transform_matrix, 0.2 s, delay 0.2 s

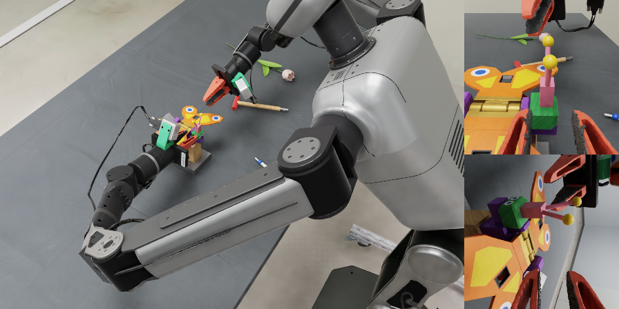R 406 -66 190, 21 90 -38, 19 35 92, 17. L 394 49 155, -8 -98 -18, -100 8 0, 25. Camera -115 694 983, 34 -58 -74, -86 -50 0
right matrix: -0.959 0.193 0.209 0.406 0.266 0.346 0.900 -0.066 0.102 0.918 -0.383 0.190; gripper: 0.017
left matrix: -0.014 -0.997 -0.076 0.394 -0.183 0.077 -0.980 0.049 0.983 0.000 -0.184 0.155; gripper: 0.025

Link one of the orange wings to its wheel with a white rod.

right matrix: -0.959 0.194 0.209 0.405 0.266 0.345 0.900 -0.065 0.103 0.918 -0.382 0.191; gripper: 0.018
left matrix: -0.021 -0.997 -0.069 0.395 -0.187 0.072 -0.980 0.055 0.982 -0.008 -0.188 0.158; gripper: 0.026
